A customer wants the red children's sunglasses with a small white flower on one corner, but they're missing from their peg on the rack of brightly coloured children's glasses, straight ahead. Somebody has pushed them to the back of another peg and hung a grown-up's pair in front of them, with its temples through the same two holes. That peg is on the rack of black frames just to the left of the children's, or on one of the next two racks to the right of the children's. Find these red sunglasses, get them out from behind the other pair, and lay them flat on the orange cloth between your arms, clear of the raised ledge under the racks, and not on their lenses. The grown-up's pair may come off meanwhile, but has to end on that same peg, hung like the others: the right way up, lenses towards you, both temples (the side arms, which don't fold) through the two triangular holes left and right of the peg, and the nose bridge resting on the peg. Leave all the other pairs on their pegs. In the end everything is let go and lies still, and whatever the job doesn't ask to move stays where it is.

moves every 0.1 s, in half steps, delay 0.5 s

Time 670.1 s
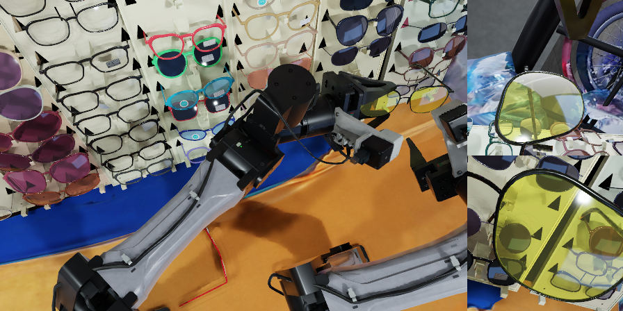C570 R580610299490540591585455529077 L561605310597507525507586450045

R497476501509500497500 L515528500
R497476501509500497500 L515528500
R499476502509500497500 L515526500
R497476501509500497500 L515526500
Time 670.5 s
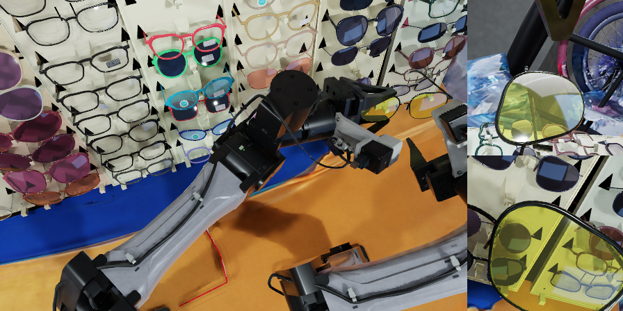C570 R580610299490540591585455529077 L562607309597508524506586449045

R500478500508502496500 L515528500
R500480500508502496500 L515526500
R502480501508502496500 L515526500
R502482501507502498500 L515526500
R504482501507502498500 L515526500
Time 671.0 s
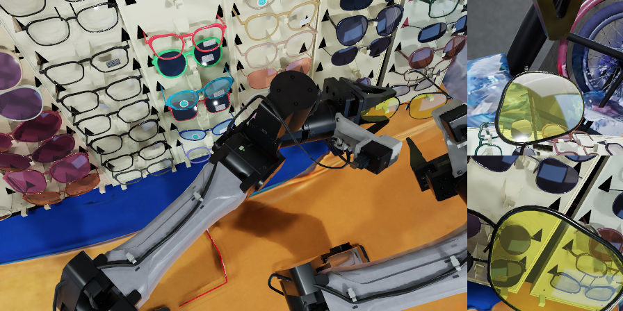C570 R579609299490539591585455529077 L562607309597507524506586450045

R504482501505502497500 L515526500
R504482501505502497500 L512526502
R502482501506502495500 L508520502
R502482501505502497500 L503510505
R502484501505502497500 L501500504
R502484501505502497500
R502484501505502497500
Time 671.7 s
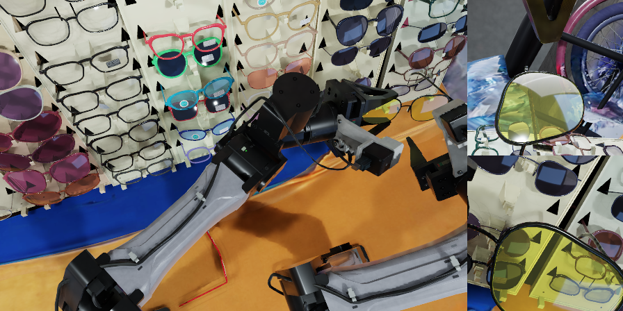C570 R579609299490539592585455529077 L563610308597508523505586449045

R502484501505502497500
R502484501505502497500
R502484501505502497500
R502484501505502497500
R502484501505502497500
R502484501505502497500
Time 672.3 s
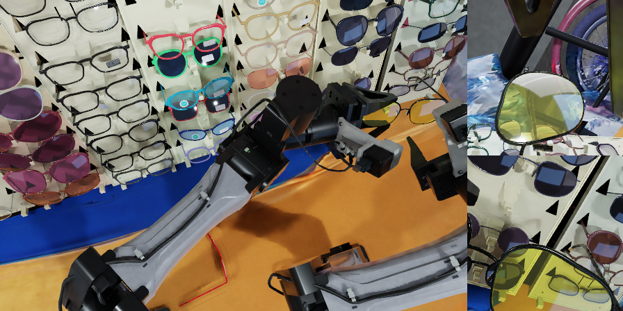C570 R579609299490539592584455529077 L564611309597509524505586449045

R504484501505502497500
R504486501
R502490501
R502492501
R502492501
R508498502503502497500
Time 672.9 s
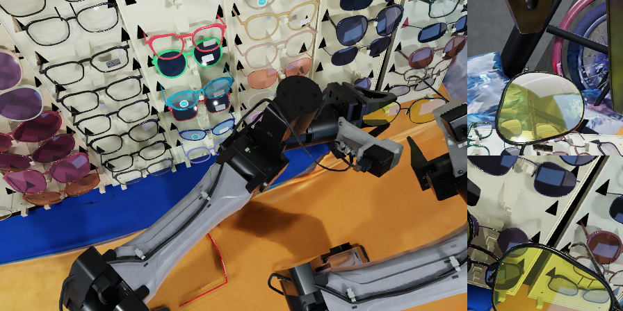C570 R579608299490539592584454528077 L564611309597509524505586449045

R511504506502504494500
R513506512502504494500
R512510516502504494500
R509510519500504494500
R509512519498504493500
R512514521498506493500
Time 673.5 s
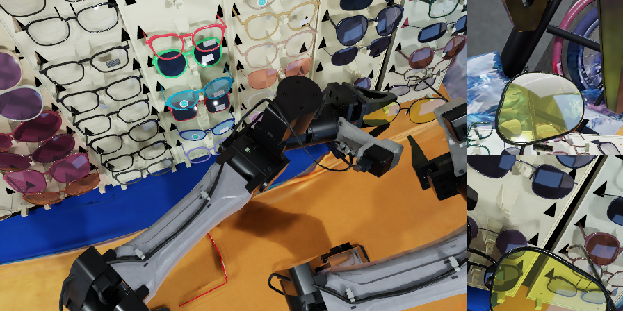C570 R580608300491538592585454527077 L564611309597509524505586449045

R515516519498508493500
R515516519498508493500
R513512519498508493500
R515508513498508493500
